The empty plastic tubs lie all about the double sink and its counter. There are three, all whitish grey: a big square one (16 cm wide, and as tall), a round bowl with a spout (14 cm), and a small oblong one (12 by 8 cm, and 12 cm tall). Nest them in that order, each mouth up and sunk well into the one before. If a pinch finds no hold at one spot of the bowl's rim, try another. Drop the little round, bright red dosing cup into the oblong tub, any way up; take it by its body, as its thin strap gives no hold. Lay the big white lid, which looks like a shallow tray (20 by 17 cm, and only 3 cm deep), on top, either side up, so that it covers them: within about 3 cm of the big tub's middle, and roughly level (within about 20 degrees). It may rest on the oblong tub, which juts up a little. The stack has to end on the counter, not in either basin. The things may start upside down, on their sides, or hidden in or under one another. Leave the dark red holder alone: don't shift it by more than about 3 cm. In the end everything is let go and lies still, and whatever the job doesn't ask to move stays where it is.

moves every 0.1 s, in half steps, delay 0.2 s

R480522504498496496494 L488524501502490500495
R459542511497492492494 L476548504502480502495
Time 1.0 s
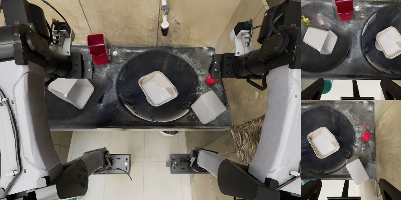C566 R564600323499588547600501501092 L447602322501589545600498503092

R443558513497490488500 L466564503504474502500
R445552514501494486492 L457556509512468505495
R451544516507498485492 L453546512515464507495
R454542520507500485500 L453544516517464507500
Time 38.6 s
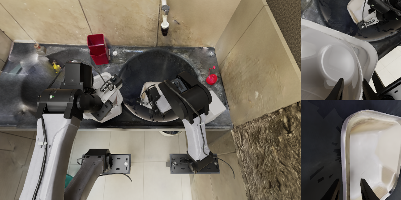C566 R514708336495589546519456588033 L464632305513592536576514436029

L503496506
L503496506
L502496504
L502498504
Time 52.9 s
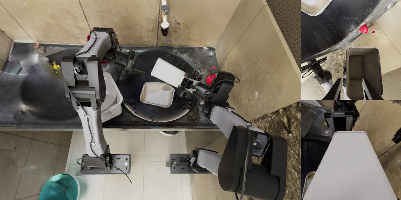C566 R531634338422517561542443570070 L502639350590541485538442572034

hold
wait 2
L521506484
L536510471498500500500
L547510466
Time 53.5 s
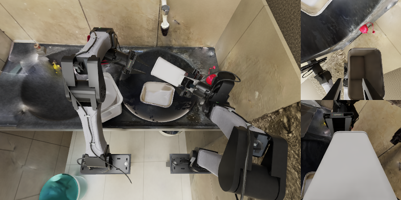C566 R531633338422516561542442570070 L502640350590541485538442572034

L552500478
L547496492506498497500
L540496499506496497500
L530496506506498497500
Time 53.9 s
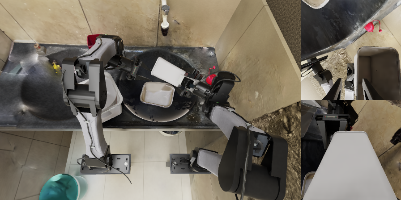C566 R531633338422516561542442570070 L508642343589542483539446574034

L526494506506498495500
L524494506506500495500
L526492500504500494500
L528490498504500494500
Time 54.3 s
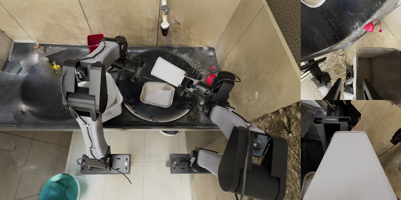C566 R531633338422516561542442570070 L512642342589542485539445574034

L528490496504500494500
L526490498504500494500
L522490502506502495494
L516490503506502495494
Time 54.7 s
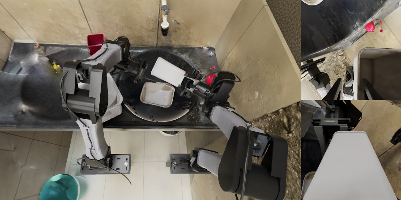C566 R531633338422516561542442570070 L514643341589542485538446575034

L512490505504502494488
L512492503504502494488
L512490503504502494488
L512490503504502494489
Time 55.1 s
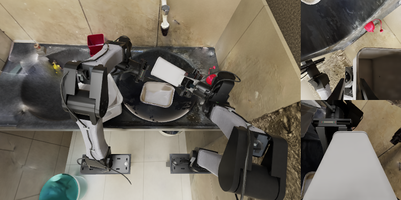C566 R531633338422516561542442570070 L515642341589542485538446575023

L510492503504502494491
L508492503504502494493
L504494500502500496495
L502496498
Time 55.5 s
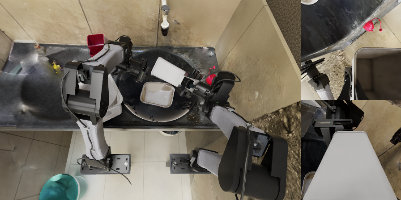C566 R531633338422517561542442570070 L516642341590542485538444574007

L502496498
L502496496
L502496496500500498504
L502498496
L502498498
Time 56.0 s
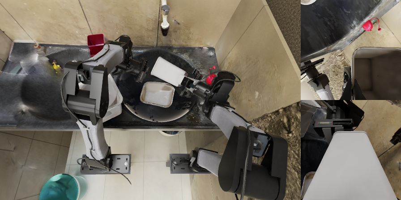C566 R531633338422517561542442570070 L516642342590541486537443573002

L502498498
L502498498
L502498498
L502498498
L502498498
hold
L502498498
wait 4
R500500500500502500523
R500500500500502500523
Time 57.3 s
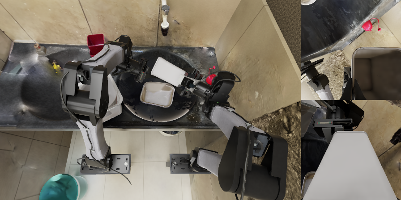C566 R531633338422517561542442570070 L516642342590541486537443573002

R500500498500500500514
L490504505
L487504507
L487504507
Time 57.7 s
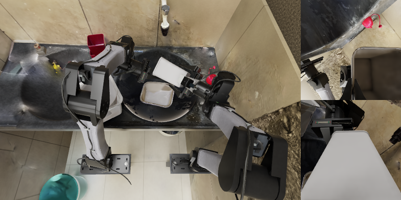C566 R531633338423517561543442569091 L518641341591539484537442573002

L490504503
L492504503
R524500480 L487504507
R549500464 L483504509
R545502464 L485504509
R548508458494500503500 L487504511
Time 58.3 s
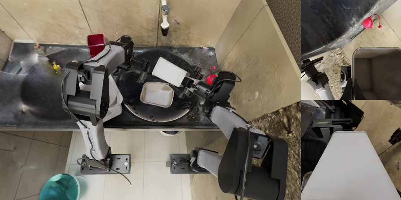C566 R533632338424516562543441568091 L518641341591539485537443573002

R548514456489500507500 L487504515
R553518470485516511500 L481494514513506509500
R541520487481524516500 L473486514521508514500
R528526502476532520500 L464474503530512521500
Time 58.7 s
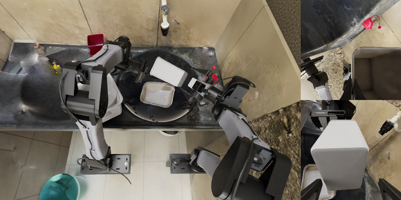C566 R542632334427517566546441566091 L516641341591539485536444575002

R533534513472540522500 L458466493538514527500
R540532523472548520500 L453450486546516532500
R546530528474552520500 L451436486552518532500
R548530530474554518500 L449434490554518532500
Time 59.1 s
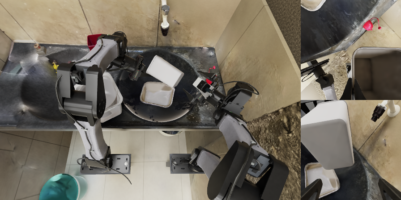C566 R548635334437519575561452563091 L510637341587548487544439566002

R546530530474554518500 L447442490551516534500
R550530530474556518495 L445450489547516536500
R550532526474558518495 L443450491547516538500
R552534526474558518500 L440446495549516538500
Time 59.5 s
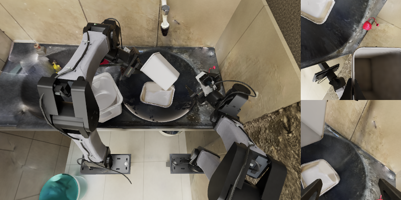C566 R553638338454525586578465552091 L503626338578562495557432546002

R554534525476558518500 L436446495551516538500
R556534525476558518500 L432446494551514538500
R556536525474560518500 L430448496551514538500
R558536527472560518500 L428448496551514540500
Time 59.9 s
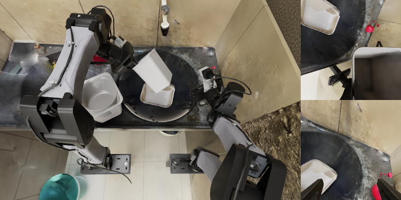C566 R559642342474532591591477534087 L496617336568573506569433527002

R560534529472560518500 L426450498551516542500
R562534527473560516500 L422452498551516542500
R560538525473560516500 L418452497551516544500
R558540521471560516495 L412456497549516544500
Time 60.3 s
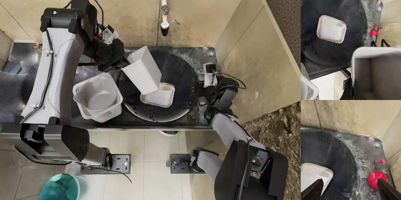C566 R564645346494541591598487512087 L486608333557580520580440508002

R558538521470560518495 L408456494548518546500
R557538517473558516500 L404460492548520546500
R555540515473558516500 L402464490546522548500
R544538504477544510500 L428476498535518539500
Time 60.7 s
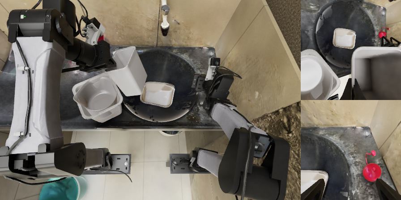C566 R570648351512552585599496489083 L474602328545582534589454493002

R540536503477542510500 L428486494531520539500
R540536503477544510500 L422494494529520538500
R536532507479538508500 L422498494525518534500
R532532503479536508500 L428498492523518534500
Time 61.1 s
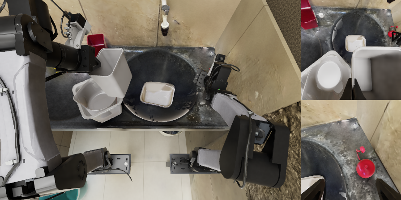C566 R575651353525560576595500469083 L463597325535582546593471480002

R530532496479532506500 L440500495522520530500
R526530498479530506500 L446502496518520528500
R524530498482526505500 L454500498516518523500
R520530496484522503500 L464498503514518519500
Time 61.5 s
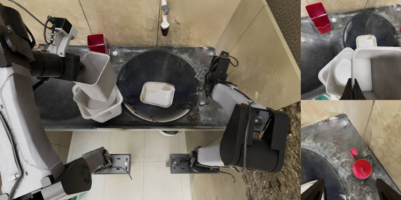C566 R579653355531566568590502456083 L453597321528581552595484474002

R517528493486518501500 L472500504513514515500
R518528495484520501495 L481500508509512511500
R520526500484522503495 L489500511507508509500
R522526502484524503500 L493498515505506506500
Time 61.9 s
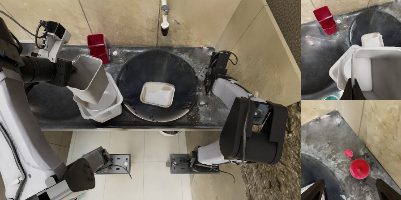C566 R581654356535570562585503448083 L447597319524580555595494468002

R522528498482524503500 L491500515506504504500
R523532494482524503500 L491500515504504504500
R519528492484520501500 L491500515504504504500
R515526489486514499500 L491500513504502504500
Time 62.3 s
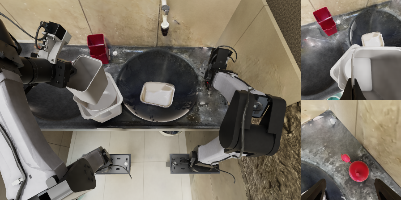C566 R583655358538574556580504440079 L447597319524580555594495465002

R513524487486510497500 L491500513
R511520491488508497500 L491500513
R511520491490506495500 L491500513
R511520493490506495500 L493500509
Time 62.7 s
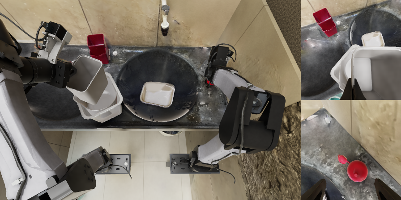C566 R584656358539576552577504436079 L447597319524579556593497464002

R509518493492504495500 L495500508
R504510494494502498500 L498498502
hold
hold
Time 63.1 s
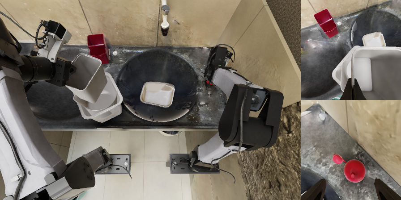C566 R585659357541577548576500435079 L446597320524579556593497464002

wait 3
R510520501500492500500 L498520504496502498506
R520540502500484500500 L497540508492504495500
R522554506500484500500 L495562508490504495500
R517564507500486502500 L497574508490504495500
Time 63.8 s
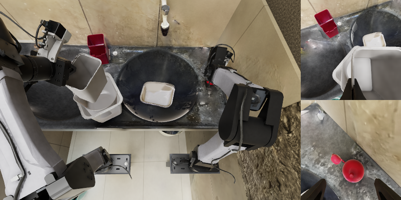C566 R585659357542577548576499435079 L446598321524579556593497464002

R507556513502488502500 L498574506494504498500
R503544514504490502500 L500568506
R503536512506492502500 L500562502
R505536510504492502500 L502558500508502503500
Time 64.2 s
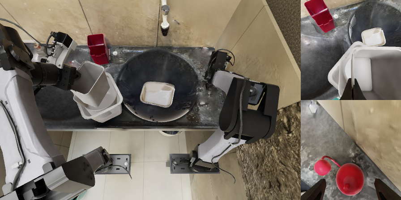C566 R588667358541578548578497437079 L445609321527582550593492463002

R504532504504492504500 L502532500508502505500
R502524500502492504495 L502530502508502503500
R500516498502494504495 L502528504508502503500
R498514498502494504492 L504536498
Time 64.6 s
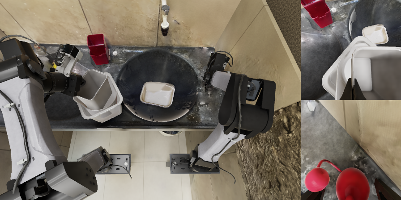C566 R589670360541577549578498438078 L445619321528582550592492463002

R498514496502494504492 L506524497
R498514496502494504492 L504516498
R498514496502494502492 L506514497
R498510498500496502492 L506518495
